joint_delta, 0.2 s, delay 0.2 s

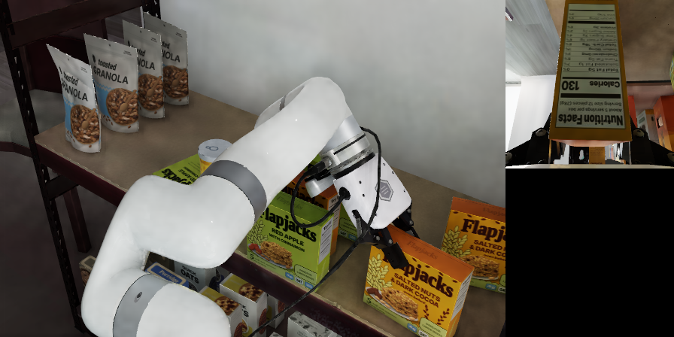R joints 10 5 -98 -44 103 -81, 466 -116 131, -7 -70 -71, 99 -10 0, 40. Camera -213 -326 744, 66 50 -56, 60 -80 0

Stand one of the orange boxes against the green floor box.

R502513455495525479460
